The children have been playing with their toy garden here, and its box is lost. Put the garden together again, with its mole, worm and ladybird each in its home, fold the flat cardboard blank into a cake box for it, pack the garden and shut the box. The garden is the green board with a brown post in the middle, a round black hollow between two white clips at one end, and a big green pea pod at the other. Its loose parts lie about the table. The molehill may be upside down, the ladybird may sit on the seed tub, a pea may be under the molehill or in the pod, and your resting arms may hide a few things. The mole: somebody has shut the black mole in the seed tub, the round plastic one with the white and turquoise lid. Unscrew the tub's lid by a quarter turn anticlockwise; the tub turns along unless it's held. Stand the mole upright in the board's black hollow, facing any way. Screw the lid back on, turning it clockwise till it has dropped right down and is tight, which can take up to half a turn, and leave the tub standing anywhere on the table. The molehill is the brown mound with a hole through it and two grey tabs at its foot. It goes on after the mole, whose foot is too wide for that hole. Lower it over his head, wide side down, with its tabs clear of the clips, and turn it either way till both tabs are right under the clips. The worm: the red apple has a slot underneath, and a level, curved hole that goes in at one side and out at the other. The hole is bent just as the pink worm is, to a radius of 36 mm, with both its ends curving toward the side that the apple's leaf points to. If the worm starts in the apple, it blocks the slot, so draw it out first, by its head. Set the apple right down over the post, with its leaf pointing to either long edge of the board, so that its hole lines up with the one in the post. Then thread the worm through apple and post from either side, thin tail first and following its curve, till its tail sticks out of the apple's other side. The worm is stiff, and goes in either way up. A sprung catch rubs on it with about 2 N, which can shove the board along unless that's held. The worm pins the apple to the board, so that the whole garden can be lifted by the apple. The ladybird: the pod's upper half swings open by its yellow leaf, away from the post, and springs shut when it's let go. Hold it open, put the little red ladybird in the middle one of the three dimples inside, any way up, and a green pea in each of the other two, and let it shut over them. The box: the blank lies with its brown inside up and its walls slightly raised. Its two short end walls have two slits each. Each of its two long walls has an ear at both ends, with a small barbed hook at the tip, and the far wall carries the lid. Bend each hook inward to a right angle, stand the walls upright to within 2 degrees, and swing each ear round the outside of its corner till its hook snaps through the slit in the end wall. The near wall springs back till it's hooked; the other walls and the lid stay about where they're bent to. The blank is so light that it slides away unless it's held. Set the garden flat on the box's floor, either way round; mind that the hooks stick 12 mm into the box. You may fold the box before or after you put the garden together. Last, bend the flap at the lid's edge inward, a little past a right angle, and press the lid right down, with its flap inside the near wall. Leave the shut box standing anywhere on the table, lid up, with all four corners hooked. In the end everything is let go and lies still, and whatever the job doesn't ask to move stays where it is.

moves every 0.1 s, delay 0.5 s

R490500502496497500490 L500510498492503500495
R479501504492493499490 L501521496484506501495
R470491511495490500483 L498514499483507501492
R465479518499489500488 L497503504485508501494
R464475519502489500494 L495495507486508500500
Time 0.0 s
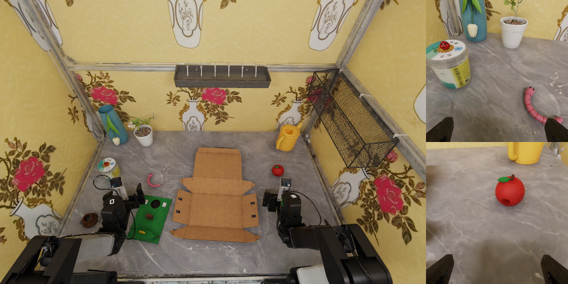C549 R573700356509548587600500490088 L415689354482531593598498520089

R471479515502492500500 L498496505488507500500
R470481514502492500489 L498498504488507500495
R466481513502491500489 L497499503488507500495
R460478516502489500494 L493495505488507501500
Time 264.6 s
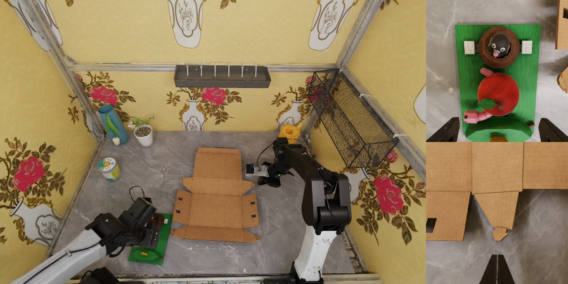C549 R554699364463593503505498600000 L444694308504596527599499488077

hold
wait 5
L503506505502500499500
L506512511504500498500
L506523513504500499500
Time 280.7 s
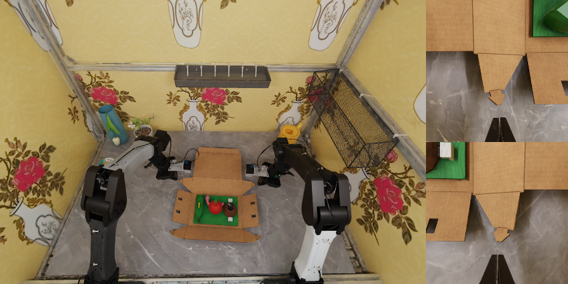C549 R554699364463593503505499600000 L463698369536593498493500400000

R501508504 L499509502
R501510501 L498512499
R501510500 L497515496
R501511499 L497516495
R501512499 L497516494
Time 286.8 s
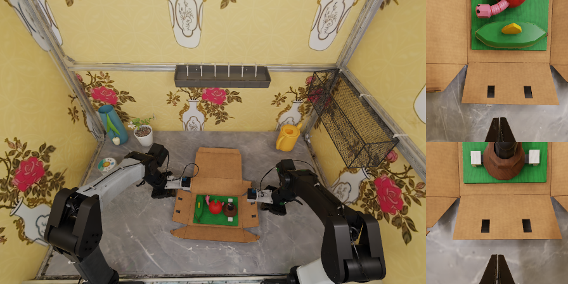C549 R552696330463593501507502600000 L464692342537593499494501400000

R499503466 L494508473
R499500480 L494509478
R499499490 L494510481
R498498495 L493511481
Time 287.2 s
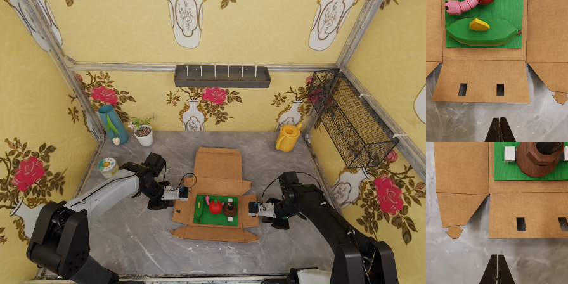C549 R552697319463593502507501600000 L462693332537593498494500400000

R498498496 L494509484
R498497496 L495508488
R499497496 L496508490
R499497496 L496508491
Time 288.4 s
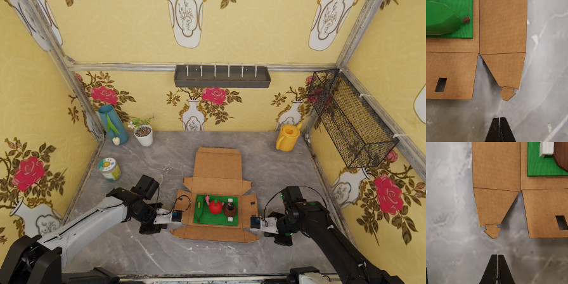C549 R552698310463593503507500600000 L459697315538592499495501400000

L497504498
L497504498
L497504498
L498503498
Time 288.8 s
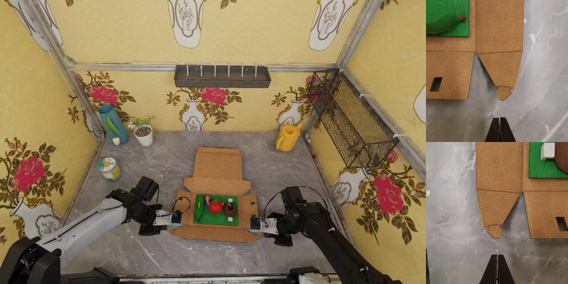C549 R552698309463593503506499600000 L459697315538593498495501400000

L499502499
hold
hold
hold
R500504504502500500500 L502503503502500499500
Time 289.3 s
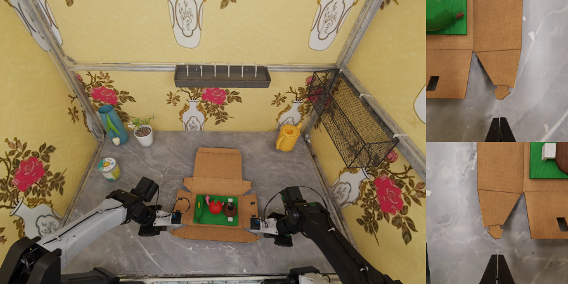C549 R552698309463593503506499600000 L458698314537593498495500400000

R500508507503500500500 L504507506503501498500
R499514507504499500500 L504513506503501499500
R498518508504499500500 L505517505
R499516504501499500500 L503517501499501500500
R499512501500499500500 L500515498497501501500
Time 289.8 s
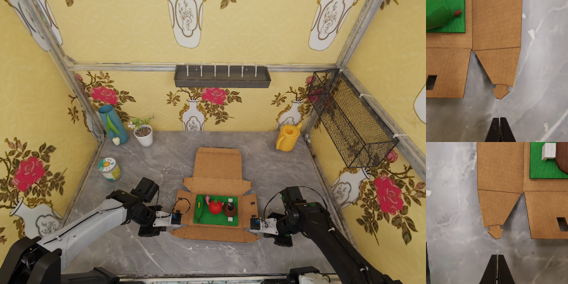C549 R552698309463593503506500600000 L458699314536593498494500400000

R498506504501501500500 L502508500498500500500
R496503505 L504505500499499500500
R493500506501502500500 L507502500
R491498507 L509501499
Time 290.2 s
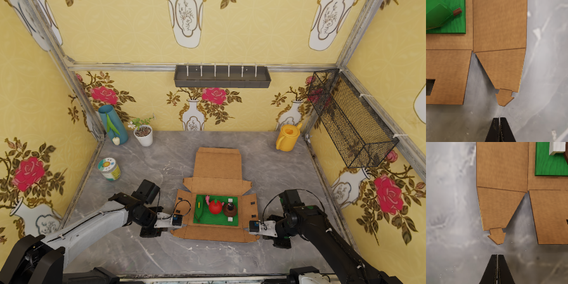C549 R552703308463593502505500600000 L459703314537593499493502400000

R490496508 L511499501
R489495510 L512498503
R488494512 L514497506
R486493514503502501500 L516495508
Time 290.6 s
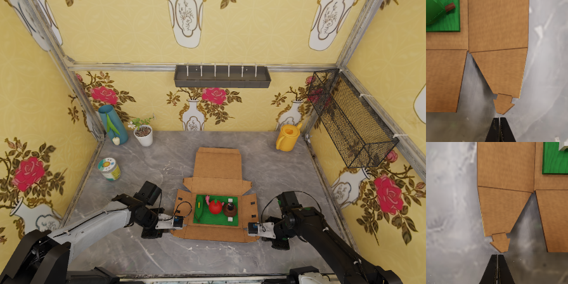C549 R551705308463593502505500600000 L460704314537593499493502400000

R488493514504501502500 L514495507
R489493513504500502500 L512497506
R491493512504500502500 L510497506501500498500
R491493512504500502500 L510496506
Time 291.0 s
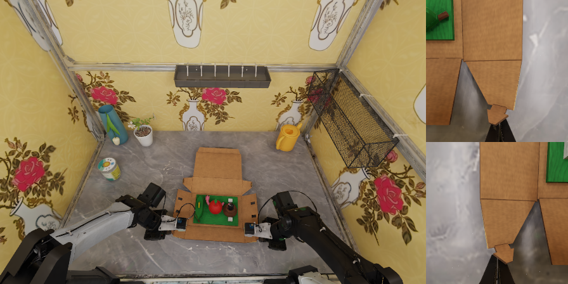C549 R548705307464593499505503600000 L463704313536593497493500400000

R496489508503498503500 L504493503499502497500
R502486503501496504500 L498489500498503498500
R504477504501498504500 L495481500498502498500
R506471504501500503500 L493474500497500499500
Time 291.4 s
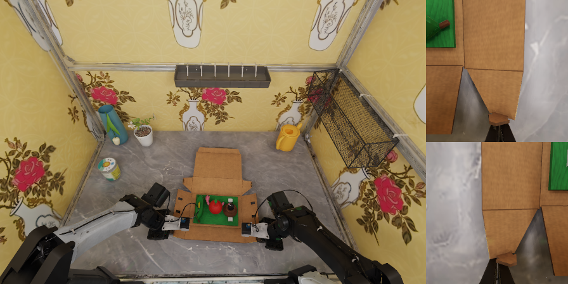C549 R546705307466594499506503600000 L464704313534594498494500400000

R501471508503499504500 L498473504500500497500
R498475510504499504500 L503475507502500496500
R499481521504497504500 L502482517501502496500
R503484533504496503500 L500485528500503497500
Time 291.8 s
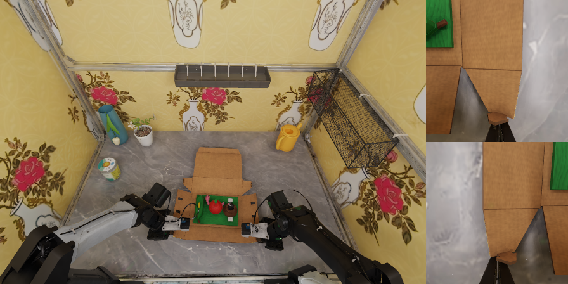C549 R547704307466594498505504600000 L463704312533594496492498400000

R506490544504497503500 L499491540500503497500
R507495548504497503500 L499498542499503497500
R506498545504497503500 L498502538499503497500
R503496536505497503500 L500500526499503497500
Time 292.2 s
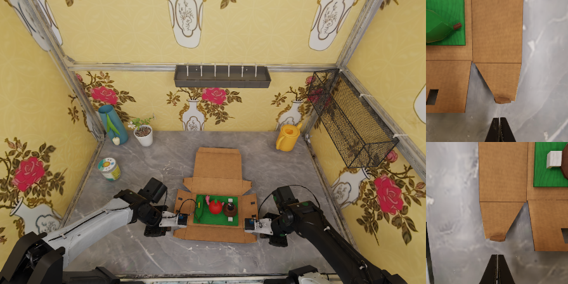C549 R548697309465594501506501600000 L462697314534594498493501400000

R502498532506497504500 L501501522499503497500
R502500528505498504500 L502502519499502497500
R502502528504498503500 L502505520499502497500
R502501527504498503500 L501505518499501497500
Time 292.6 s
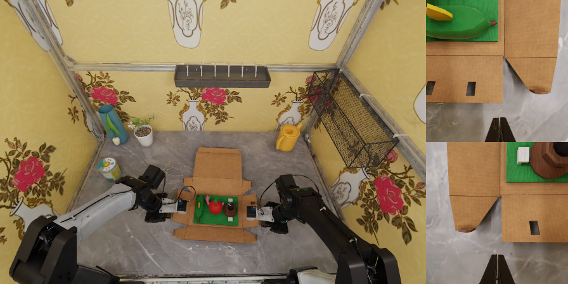C549 R552697321466594500506503600000 L461696328534594499494502400000

R501499525505498503500 L502503516499501497500
R501499522505499503500 L502502515500501497500
R500499520504499503500 L503501515500501496500
R501499520504499503500 L502502514500501496500
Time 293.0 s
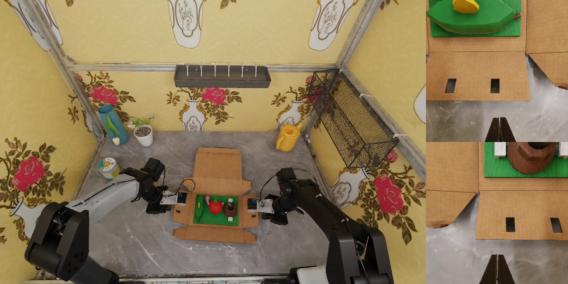C549 R553699327465594500506502600000 L460698334534594499493501400000

R501498520504499503500 L502501513500501496500
R501498518504499503500 L503501512500501497500
R500498515503499503500 L503501510499500497500
R499497513503499503500 L503500509499500497500
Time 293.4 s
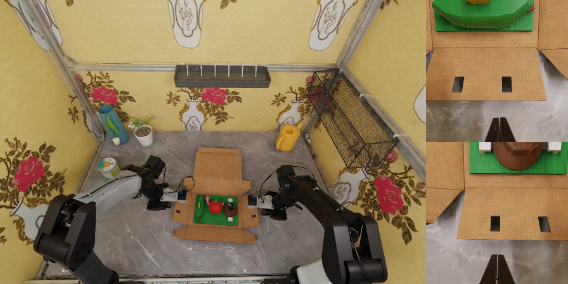C549 R554700331465594500505502600000 L459700337534594498493501400000

R499497512503499503500 L502500507499500497500
R499496512503499503500 L502499506499500497500
R499496511503499503500 L503499505499501497500
R499496511503499503500 L503499505499501497500
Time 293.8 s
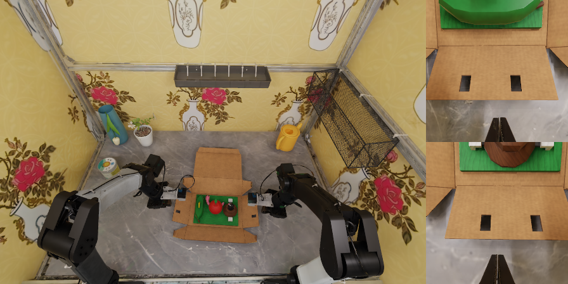C549 R554701333465594500505502600000 L459700340534594498493501400000

R499496509503499503500 L503499505499501497500
R499498505 L502499503
R499499502
hold
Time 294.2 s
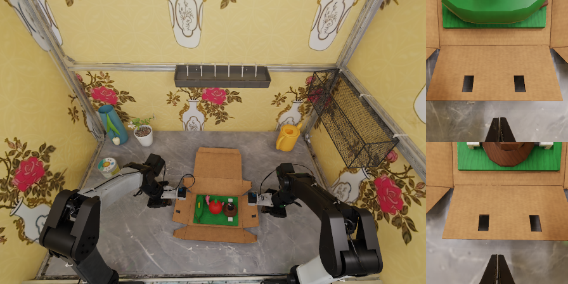C549 R554701334465594500505502600000 L459701340534594498493501400000

hold
hold
hold
hold
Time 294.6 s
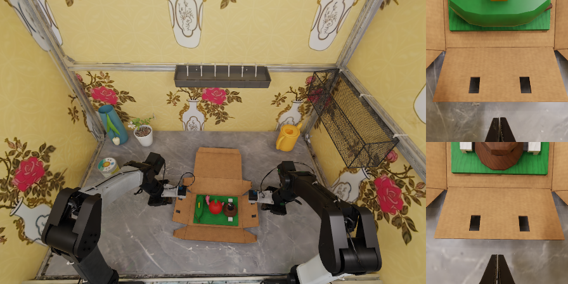C549 R554700336462593502504499600000 L460700342536593498493501400000

R499499488 L499499488500499500500
R497498475499502499500 L499499477500498500500
R495498461 L499498462
R495496453 L499494456
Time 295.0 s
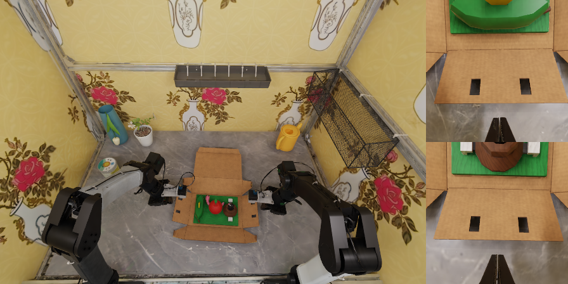C549 R554700336462593502504499600000 L460700342537593498492501400000

R494497456 L501492460
R495500457497502499500 L502495464
R495502460496502499500 L501498468
R496503463495502499500 L501501471
R497503467496502499500 L500500476501497501500
R498504473496502499500 L500500483501497501500
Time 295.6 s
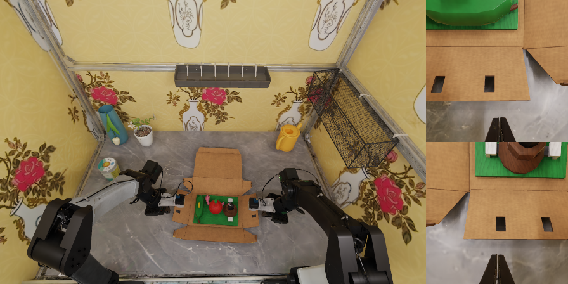C549 R553698326462592505505496600000 L459700329537593496493499400000

R497508479496502499500 L501504489501497501500
R497511485497501499500 L502508492502498501500
R496513489498501499500 L503511494
R496512492 L503510496503499500500
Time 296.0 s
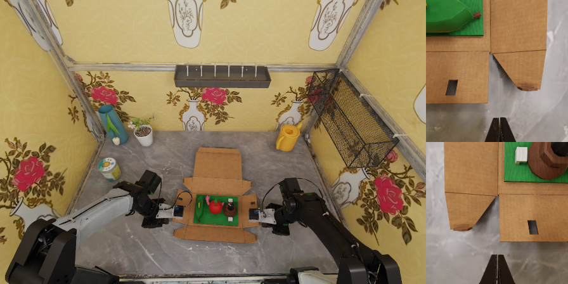C549 R551698317462592505505496600000 L460699319537593496493499400000

R496511495 L503508498504498500500
R498508496 L502506499504498500500
R499507495 L501505497503499501500
R499507492 L499504497502499501500
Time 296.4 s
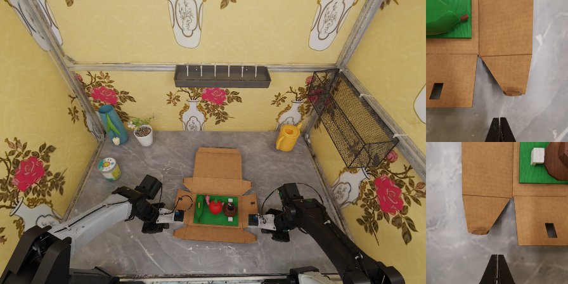C549 R550700313462592503505499600000 L460701316537593496493498400000

R500506492 L499504497
R500505493 L498503497
R501504495 L498502498
R501504495 L498502498
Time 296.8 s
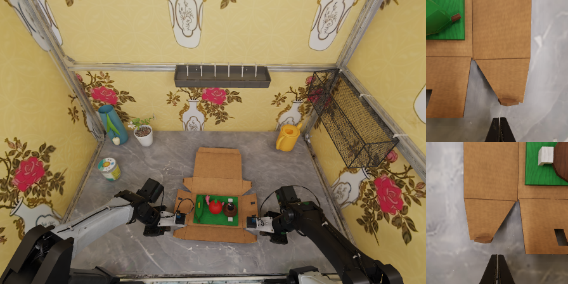C549 R549702312461592503505498600000 L461703315538592496494499400000

R501504495 L499502498
R501504495 L498502498
R501503495 L498501498
R502502498 L499500500
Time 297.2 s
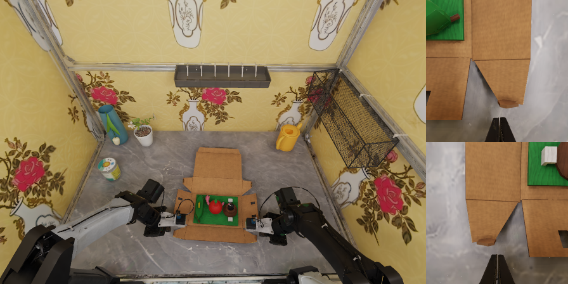C549 R549702312461592504505498600000 L462703315538592496494499400000

R502501499
hold
hold
hold
